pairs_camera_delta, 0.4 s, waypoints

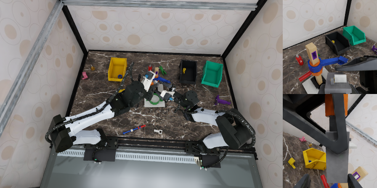R 92 -42 849, -85 -51 14, 46 -84 -28, 51. L 63 -53 802, 62 -47 62, 76 55 -34, 28. Camera 978, 0 -47 -89

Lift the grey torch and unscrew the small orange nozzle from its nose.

R: position x=-3 y=-9 z=-12 rotation rx=+2.3 ry=-0.7 rz=+1.2 grip=+1 | L: position x=+0 y=+0 z=+1 rotation rx=+0.0 ry=+0.2 rz=-0.2 grip=-28
